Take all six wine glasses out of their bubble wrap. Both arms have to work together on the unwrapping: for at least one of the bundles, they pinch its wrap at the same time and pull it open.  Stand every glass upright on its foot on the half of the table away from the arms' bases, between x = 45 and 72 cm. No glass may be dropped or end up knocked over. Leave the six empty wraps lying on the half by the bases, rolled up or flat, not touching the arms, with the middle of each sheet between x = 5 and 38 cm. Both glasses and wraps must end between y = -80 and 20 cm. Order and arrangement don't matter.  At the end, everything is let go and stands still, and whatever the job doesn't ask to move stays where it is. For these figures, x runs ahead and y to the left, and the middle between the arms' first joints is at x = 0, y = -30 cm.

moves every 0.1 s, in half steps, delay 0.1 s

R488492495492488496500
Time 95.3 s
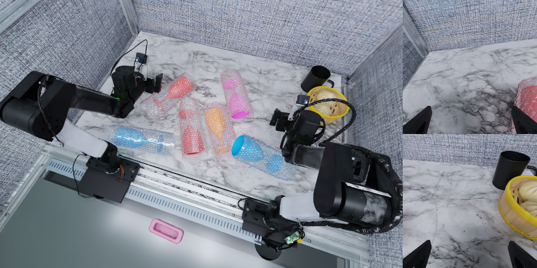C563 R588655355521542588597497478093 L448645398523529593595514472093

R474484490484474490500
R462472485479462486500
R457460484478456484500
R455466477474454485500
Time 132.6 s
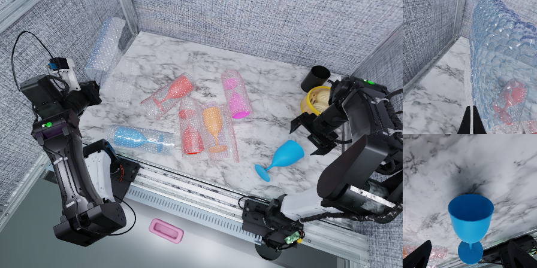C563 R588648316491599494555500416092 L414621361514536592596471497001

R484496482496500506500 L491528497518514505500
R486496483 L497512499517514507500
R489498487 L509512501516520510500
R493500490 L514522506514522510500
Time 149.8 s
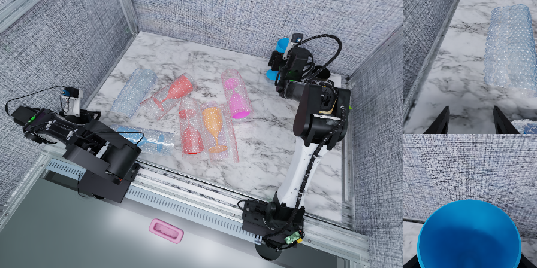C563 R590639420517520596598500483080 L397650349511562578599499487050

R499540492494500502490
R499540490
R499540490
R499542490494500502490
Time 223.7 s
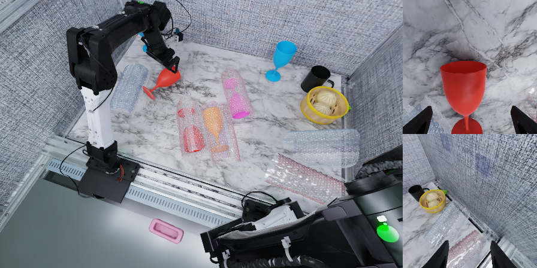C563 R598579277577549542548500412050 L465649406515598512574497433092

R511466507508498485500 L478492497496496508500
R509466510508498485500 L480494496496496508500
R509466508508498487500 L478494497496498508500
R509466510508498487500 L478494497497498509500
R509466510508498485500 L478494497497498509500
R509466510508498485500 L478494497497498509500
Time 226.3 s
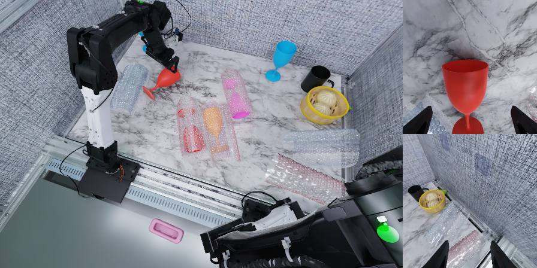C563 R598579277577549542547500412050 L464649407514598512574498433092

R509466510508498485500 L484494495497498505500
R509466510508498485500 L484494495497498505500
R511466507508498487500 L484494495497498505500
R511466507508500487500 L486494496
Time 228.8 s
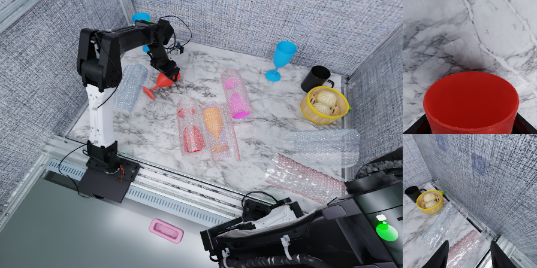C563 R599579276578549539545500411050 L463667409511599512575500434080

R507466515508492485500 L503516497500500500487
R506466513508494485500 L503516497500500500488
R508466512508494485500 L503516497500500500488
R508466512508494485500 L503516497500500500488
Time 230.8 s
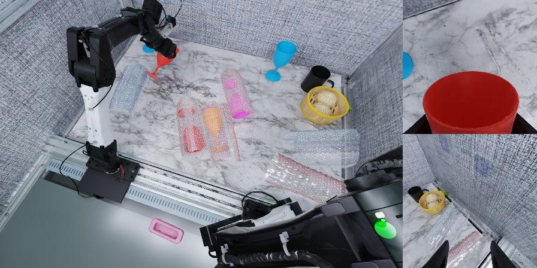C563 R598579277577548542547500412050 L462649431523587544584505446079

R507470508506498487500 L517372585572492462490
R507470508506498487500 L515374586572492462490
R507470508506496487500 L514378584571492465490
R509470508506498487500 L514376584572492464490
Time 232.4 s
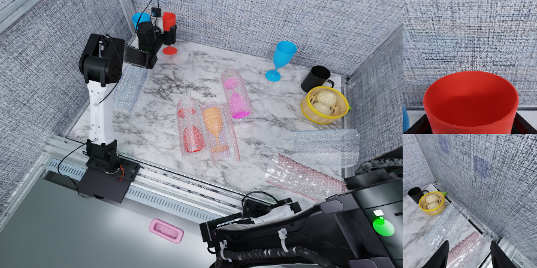C563 R598578277578547541546501411050 L461636462529502596596502471079

R507474508505496488500 L497464497530496488490
R507474508505496488500 L499480496524498490490
R507474508505496488500 L499484496520498491490
R507476508505496488500 L501474496519500494490
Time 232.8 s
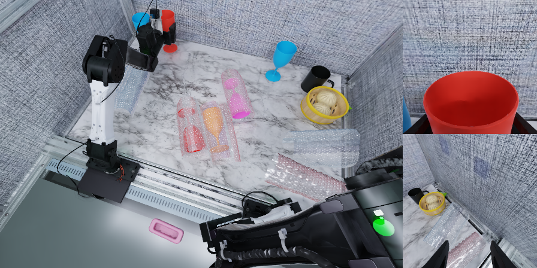C563 R599578277578546542547501412050 L461635463527494596596501473079

R504480507504498492500 L503466495519500494490
R501488504 L503462495517500494490
R500492500 L503466495515500495490
R502494499 L503468495515500495490
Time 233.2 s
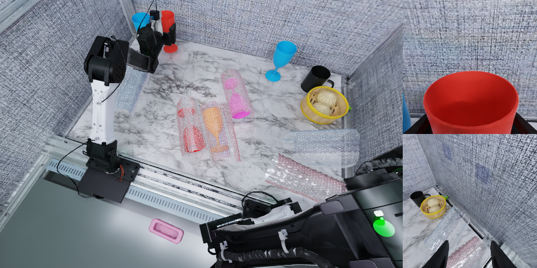C563 R599576278579543544549500413050 L460635463527492596596500473079

R501494497 L503468495515500495490
R501494497 L503468495515500495490
R503494495 L503470495513502496490
R503494495 L504470494513502496490
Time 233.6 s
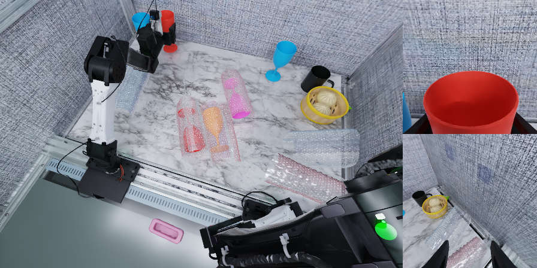C563 R599576278578543545550500413050 L460635463526491596596500474079

R503494495 L504474494513502496490
R503496495 L504476494511502496490
R503494495 L505478496511502496490
R503496495 L505480496510502497490
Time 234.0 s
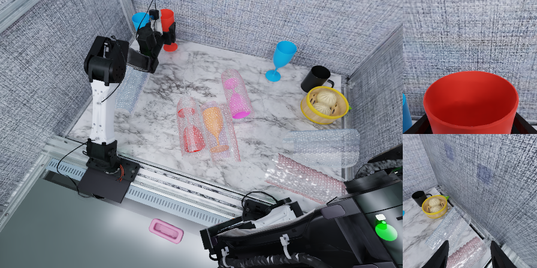C563 R599575278578543545550500413050 L460634463526489596596500474079

R503496495 L503480497510502497490
R503496495 L505480496510502497490
R501496496 L505480496510502497490
R503496495 L503480497510502497490
R501496497 L505480496510502497490
R501496497 L505480496510502497490
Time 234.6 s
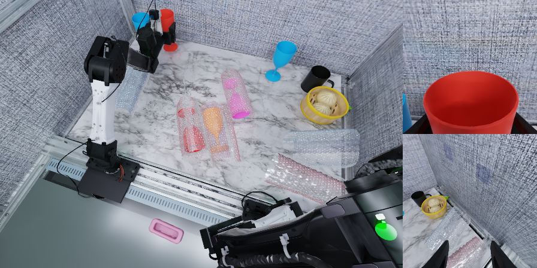C563 R599575278579543544549500413050 L460634463526489596596500474079

R501496497 L503480497510502497490
R501496497 L505480496510502497490
R501496497 L505480496510502499490
R501496497 L503480497510502499490
R501496497 L503480497510502499490
R503496495 L505480496510502499490
R504496492 L505480496510502499490
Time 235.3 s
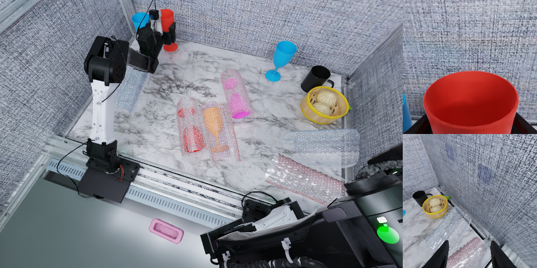C563 R599575279578543545550500413050 L460634463526489596596500474079

R504496492 L505480496510502499490
R503496495 L505480496510502499490
R503496495 L505480496510502499490
R503496495 L505482496508502499490
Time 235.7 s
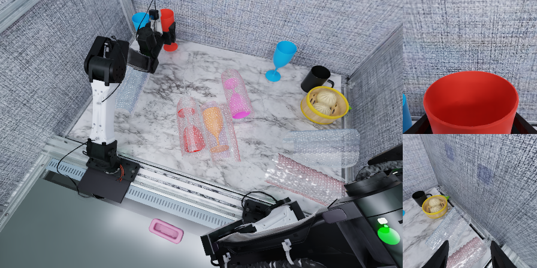C563 R599575278578543545550500413050 L460633463526488596596500474079

R503496495 L503486497506500498490
R503496495 L501490497
R503496495 L500494500
R503496495 L500496500
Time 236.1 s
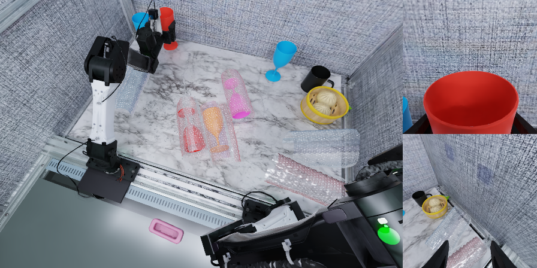C563 R599575278578543545550500413050 L460632462526486595596500474079

R503496495
R503496495 L500496500
R503496495
R501496497
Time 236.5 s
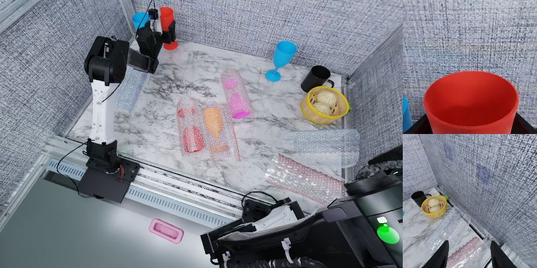C563 R599575278579543544549500413050 L460632462526486595596500474079

R490518514500488500500 L500490500494500502490
R477542533499474504500 L500484500487500504490
R474550536497472505500 L500484500485500505490
R465556543498468507500 L499470498483500506490
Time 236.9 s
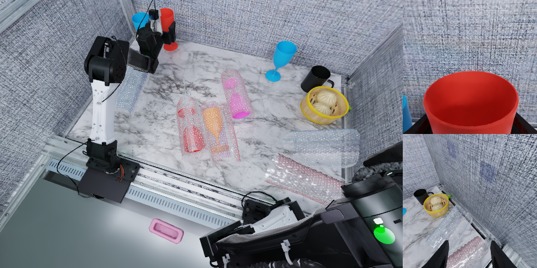C563 R598579280575544549554501416050 L460634463526489596596500474079

R464554545497468505500 L501450496483500506490
R470552537497476505500 L501440496485502505490
R476552529497486503500 L499454496490502503490
R484550522499498503500 L499476498
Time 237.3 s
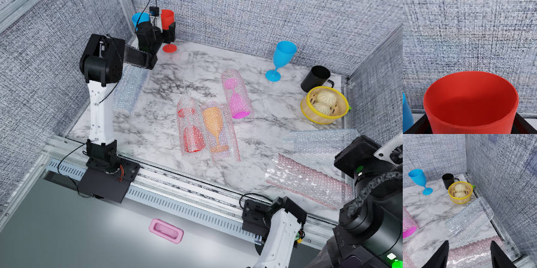C563 R588589291554549568578502437050 L460633463526499596596500474079

R489554518501502502500 L501494497
R494552513503510501500 L503502497
R491552511503512501500 L503510497
R473548521503500501500 L501520497
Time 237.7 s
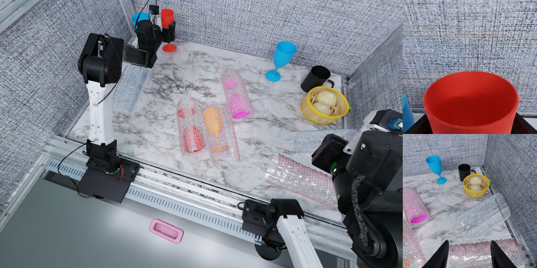C563 R580598298541553575587502451050 L460633463526500596596500474079

R494538508500510500500 L501520497
R492540509499512498500 L501530497
R476542512499504496500 L501532496
R454554521496492495500 L501534496
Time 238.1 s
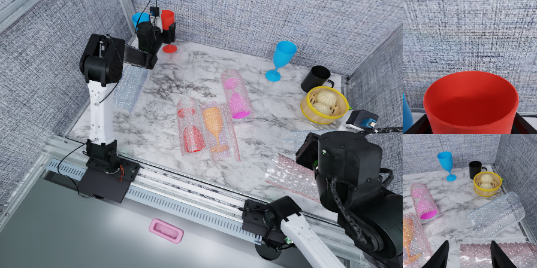C563 R573603302534553578590505458050 L460635463526500596596500474079

R480542511496502495500 L501528496
R482538508500506494500 L501526496
R468534510503500495500 L501522496
R448546515502492493500 L501522496
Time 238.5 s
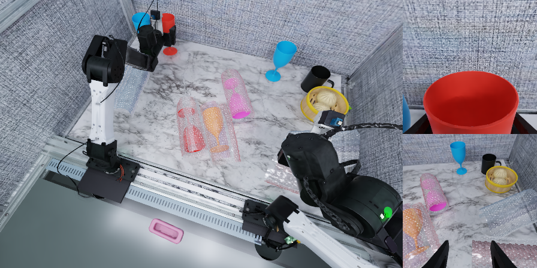C563 R564610305526555579594505466050 L460638463526500596596500474079

R471536509502500493500 L501522496
R471530507504502494500 L501524496
R463526508508500498500 L501526496
R446538509507494496500 L501526496
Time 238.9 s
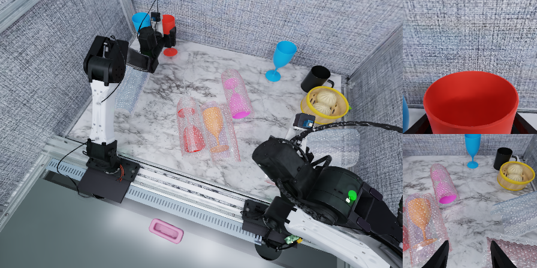C563 R554617306520557580596504473050 L460640463526499596596500474079

R467530508506500494500 L503524495
R465526507507500496500 L503520495
R458524505510498497500 L500516494
R442534504509492495500 L500516494
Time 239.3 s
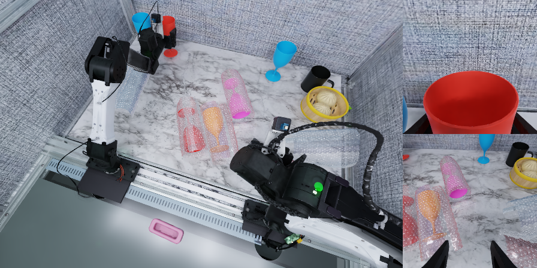C563 R544623307515558580598503479050 L460641463526499596596500474079

R463528503508498493500 L501516496
R461524504509498495500 L501516496496500501515
R455524504511496496500 L501516496496500501515
R444530501511492496500 L501516496496500501512
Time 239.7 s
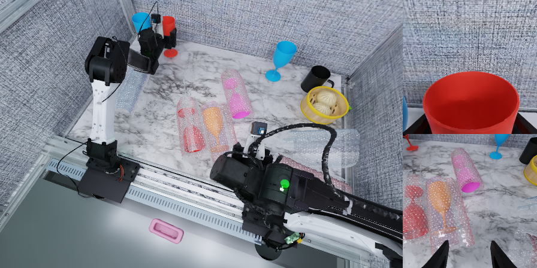C563 R534629307511559580599502486050 L460641463526498596596500474087

R463522503511496494500 L501520496
R461520502511496496500 L501522496494502502500
R454522500511494496500 L501522496494502502500
R440532496511492494500 L501524496492500502500
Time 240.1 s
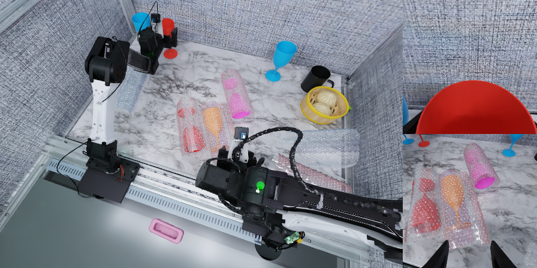C563 R524634307505558581600502492050 L460640463526497596596500474093

R460524500508496493500 L501526496492500502500
R460522500511496494500 L499522490492500502500
R453520498511494496500 L494520483492500502500
R437528493511490496500 L495516477492500502500
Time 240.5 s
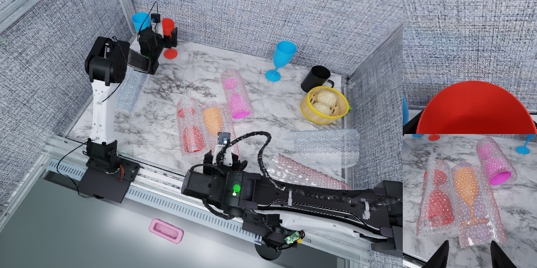C563 R514640305501559581600501498050 L460641462526497596596500474093

R457518497510492497500 L496508480494500502500
R453514498510494499500 L493484473
R446514496510492499500 L490464463
R432528490511488494500 L487452452
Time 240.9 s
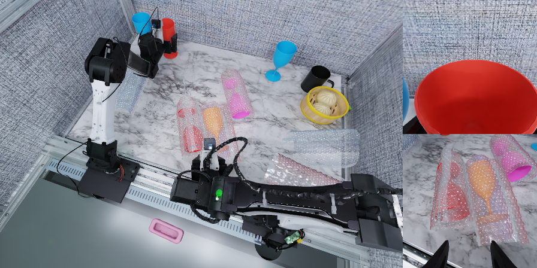C563 R504645304496558581600501504050 L459646459526502596596500474093

R449514493510490497500 L491444465
R448512494510490499500 L488436456508500498500
R443512491510490499500 L484440442
R428526485510488497500 L480444425
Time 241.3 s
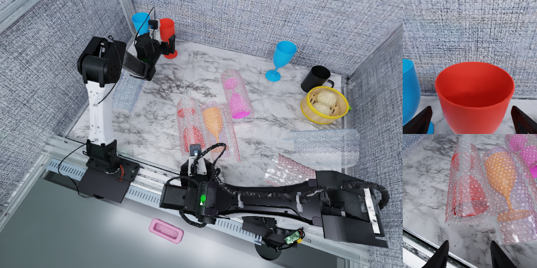C563 R495651302491558581599501510050 L457643453526502596596500474093

R448520489510490497500 L484446444
R474504498510496497500 L464442461500496500500
R495488504508500499500 L442448470494490500500
R501488504507500496500 L431462468488488502500
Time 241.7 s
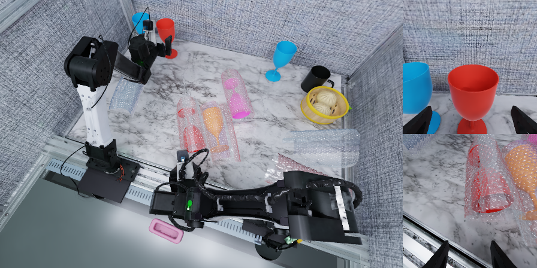C563 R486655300487558581599501516050 L455636444526501597597500474093

R505490503508500493500 L416466473484484503500
R508490504508502493500 L414478473478482503500
R508490504508502493500 L421490475476484504500
R508490504508502493500 L417492472473484502500
